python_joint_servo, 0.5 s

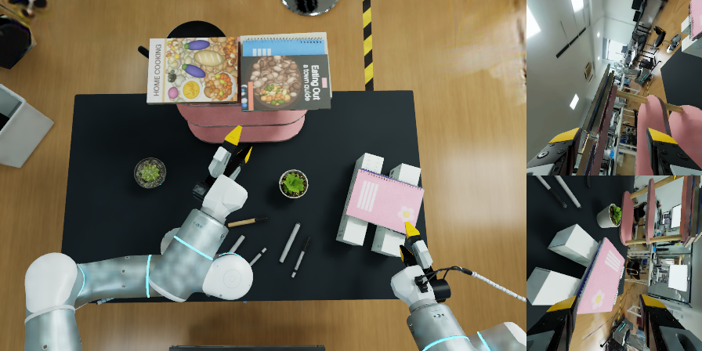R joints -128 72 -65 106 -92 130 28, 667 -443 225, 77 16 -61, 60 13 79, 89. L joints 48 28 54 107 25 148 66, 896 -15 345, 87 -49 -6, -18 -20 -96, 90. Camera 645 -67 1207, 18 0 -98, 2 -100 0
right.servo_j([-2.226, 1.249, -1.132, 1.855, -1.602, 2.268, 0.490])
right.gripper.move(0.089)
left.servo_j([0.832, 0.492, 0.948, 1.874, 0.432, 2.579, 1.149])
left.gripper.move(0.090)

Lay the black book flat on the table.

right.gripper.move(0.090)
left.servo_j([0.810, 0.402, 0.984, 1.804, 0.420, 2.575, 1.176])
